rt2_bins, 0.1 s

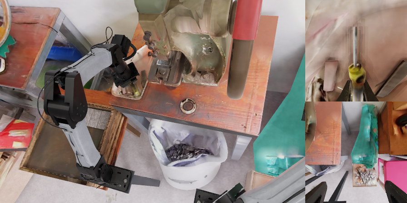R 276 -391 320, 46 -2 -89, -2 -100 1, 92. L 381 227 19, -1 0 -100, 65 -76 0, 20. Camera 43 -188 870, 29 32 -90, 25 -93 -25

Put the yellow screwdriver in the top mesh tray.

0 128 128 128 128 128 128 0 129 129 144 128 125 128 255
